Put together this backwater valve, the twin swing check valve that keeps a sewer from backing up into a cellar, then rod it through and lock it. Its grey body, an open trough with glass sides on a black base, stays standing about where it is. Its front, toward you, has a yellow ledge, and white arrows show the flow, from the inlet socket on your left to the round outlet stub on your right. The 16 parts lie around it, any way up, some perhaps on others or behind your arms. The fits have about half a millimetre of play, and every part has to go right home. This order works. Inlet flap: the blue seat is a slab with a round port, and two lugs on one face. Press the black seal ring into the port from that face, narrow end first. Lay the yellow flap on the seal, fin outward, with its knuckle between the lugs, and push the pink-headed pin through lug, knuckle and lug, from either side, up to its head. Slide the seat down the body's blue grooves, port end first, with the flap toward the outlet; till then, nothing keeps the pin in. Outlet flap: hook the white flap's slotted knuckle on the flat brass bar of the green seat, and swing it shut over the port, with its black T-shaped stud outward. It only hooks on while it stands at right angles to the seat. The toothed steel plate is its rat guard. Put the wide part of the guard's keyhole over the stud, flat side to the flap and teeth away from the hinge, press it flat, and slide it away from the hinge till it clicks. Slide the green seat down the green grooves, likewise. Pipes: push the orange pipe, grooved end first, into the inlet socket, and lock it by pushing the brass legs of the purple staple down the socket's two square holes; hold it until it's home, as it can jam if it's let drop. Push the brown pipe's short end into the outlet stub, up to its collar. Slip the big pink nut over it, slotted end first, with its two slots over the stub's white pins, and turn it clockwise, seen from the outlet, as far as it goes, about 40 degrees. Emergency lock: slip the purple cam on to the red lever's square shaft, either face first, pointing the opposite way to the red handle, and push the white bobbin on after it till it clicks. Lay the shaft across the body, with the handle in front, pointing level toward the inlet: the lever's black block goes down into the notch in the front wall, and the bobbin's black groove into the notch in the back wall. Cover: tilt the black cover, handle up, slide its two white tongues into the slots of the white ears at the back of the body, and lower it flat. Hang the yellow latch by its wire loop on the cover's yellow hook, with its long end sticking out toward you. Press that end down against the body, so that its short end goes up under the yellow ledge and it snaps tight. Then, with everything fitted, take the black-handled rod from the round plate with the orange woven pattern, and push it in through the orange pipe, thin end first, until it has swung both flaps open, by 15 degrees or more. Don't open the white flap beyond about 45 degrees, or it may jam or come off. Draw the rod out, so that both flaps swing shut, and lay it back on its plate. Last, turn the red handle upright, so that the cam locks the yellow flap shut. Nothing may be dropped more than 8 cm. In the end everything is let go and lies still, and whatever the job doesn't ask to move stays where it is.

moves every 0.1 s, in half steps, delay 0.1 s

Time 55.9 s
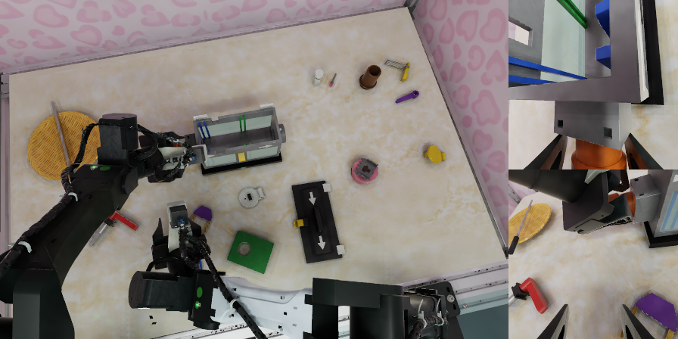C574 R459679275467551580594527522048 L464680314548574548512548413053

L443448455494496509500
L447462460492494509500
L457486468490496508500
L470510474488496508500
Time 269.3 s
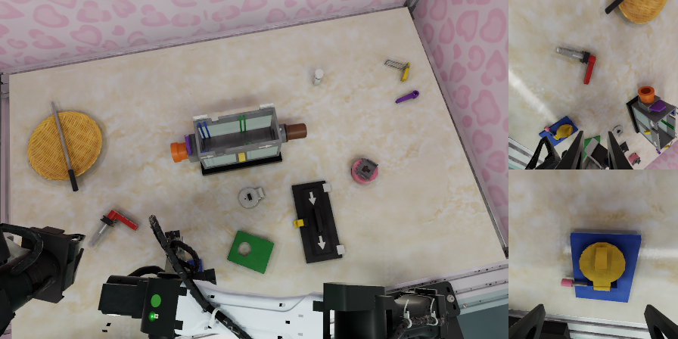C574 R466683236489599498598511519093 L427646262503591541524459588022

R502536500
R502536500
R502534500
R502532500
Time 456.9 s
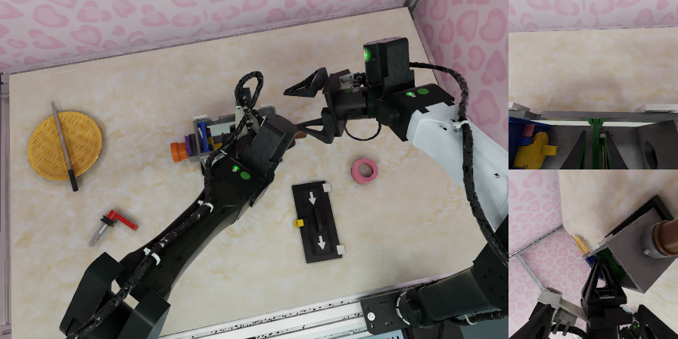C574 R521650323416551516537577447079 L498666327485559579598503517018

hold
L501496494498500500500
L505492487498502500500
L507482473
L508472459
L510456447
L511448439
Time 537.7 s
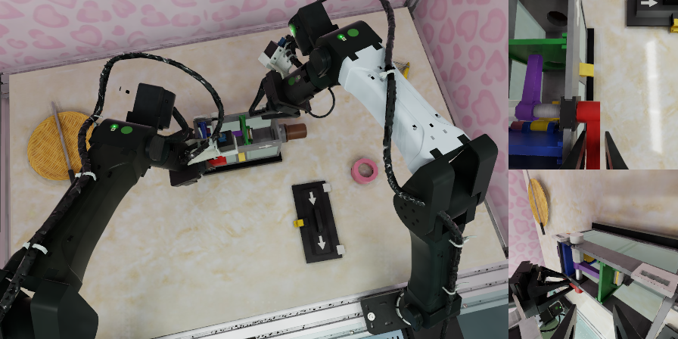C574 R505656323432572485570569516034 L481668301552585511517502401017

L461424491
L478438490
L491464484
L495474483
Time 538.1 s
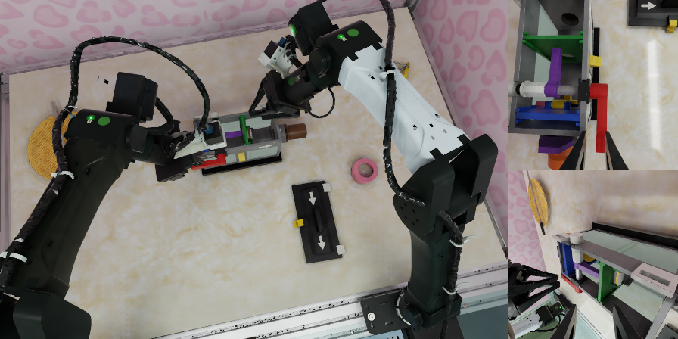C574 R505656323432572485570569516034 L477662302552585512518503402017

L496474489
L498474491
L497474493
L497480495
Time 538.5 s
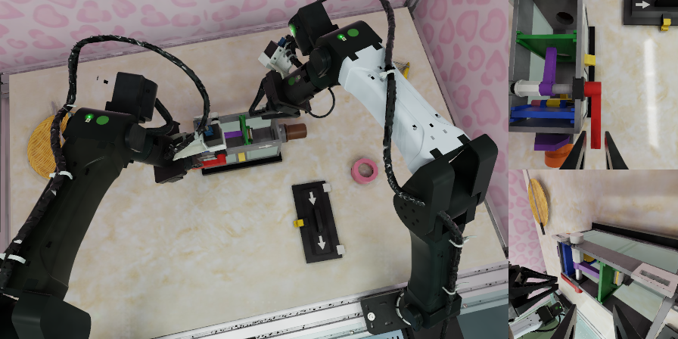C574 R505656323432572485570569516034 L476661301551585510516502401017

L498488498
L498496500
hold
hold
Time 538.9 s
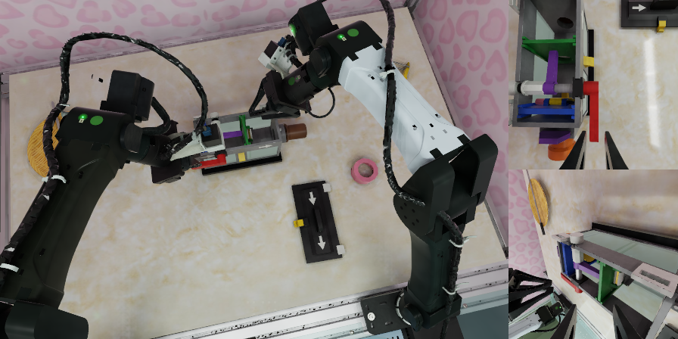C574 R505656323432572485570569516034 L476658300551585510516503401017

hold
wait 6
L528496489501500496540
L553488475501500492540
L576482463502500490536
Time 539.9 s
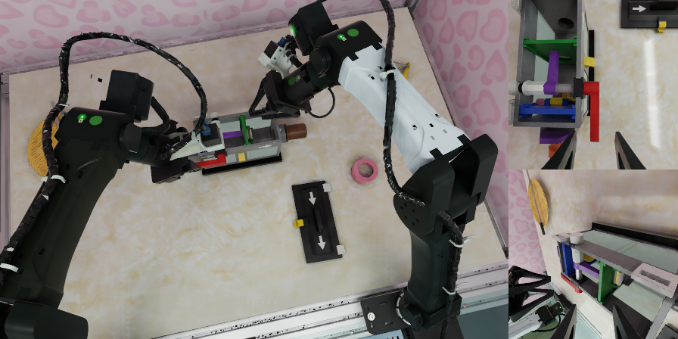C574 R505656323432572485570569516034 L476658300552585511516503401036

L568484462499500492516
L570486464500500490508
L569492466500496490500
L575496459498496489500
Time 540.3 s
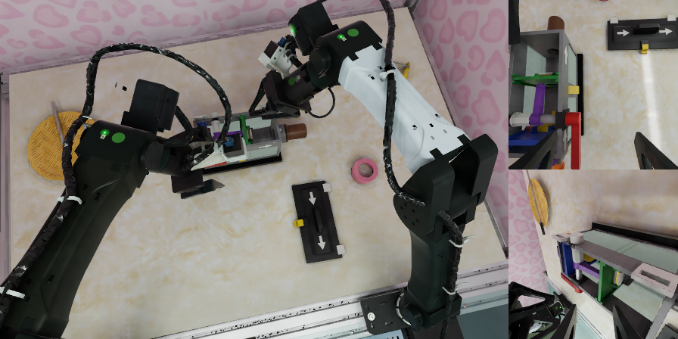C574 R505656323432572485570569516034 L488654295556582511513504401071

L560496471498496491500
L564500471500496490500
L566512472500496488500
L576520463500496488500
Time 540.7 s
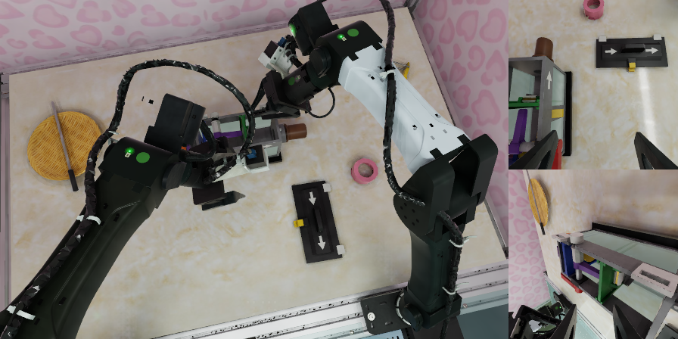C574 R505656323432572485570569516034 L498654289560580510513503401071

L562514475502496490500
L563518479504496491500
L561526481504494489500
L568540476504494489500
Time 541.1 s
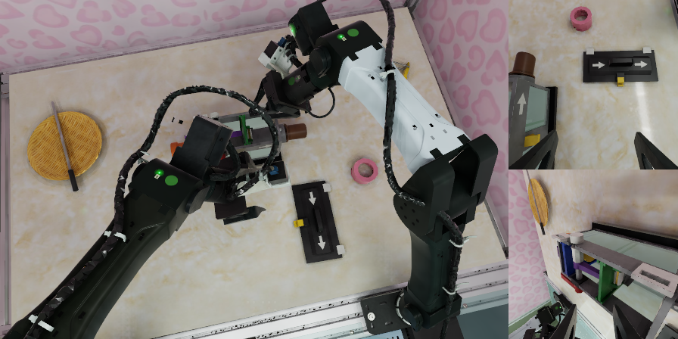C574 R505656323432572485570569516034 L508657284563577509512502401071

L554532482504496491500
L556532486506496491500
L556540492508494491500
L559556487506494491500
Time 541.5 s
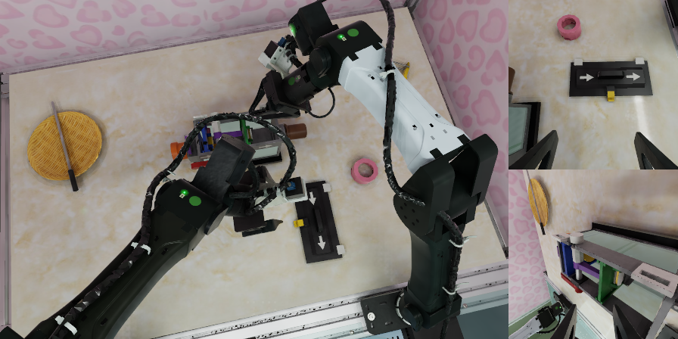C574 R505656323432572485570569516034 L516662279566575508511501401071

L547552488503494494500
L544554494505492497500
L538554501505492497500
L535558498504492499500
